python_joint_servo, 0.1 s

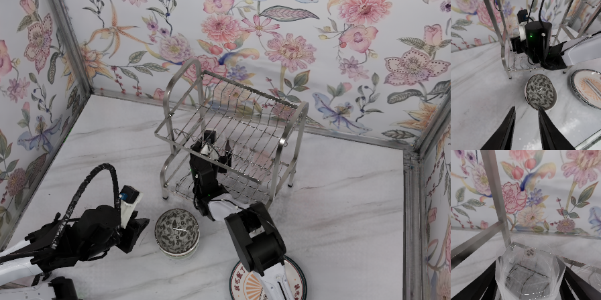R joints 42 142 97 37 37 5, 551 54 115, 99 8 -13, 9 -100 1, 75. L joints -51 43 43 -38 -22 -18, 208 152 215, 76 -32 -57, -38 -93 2, 34. Camera -251 -175 1204, 58 14 -80, 24 -97 0
right.servo_j([0.735, 2.485, 1.692, 0.637, 0.643, 0.086])
right.gripper.move(0.075)
left.servo_j([-0.887, 0.742, 0.744, -0.667, -0.382, -0.312])
left.gripper.move(0.034)

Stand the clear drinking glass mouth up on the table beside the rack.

right.servo_j([0.734, 2.485, 1.693, 0.637, 0.640, 0.085])
right.gripper.move(0.070)
left.servo_j([-1.068, 0.880, 0.821, -0.871, -0.683, -0.660])
left.gripper.move(0.030)
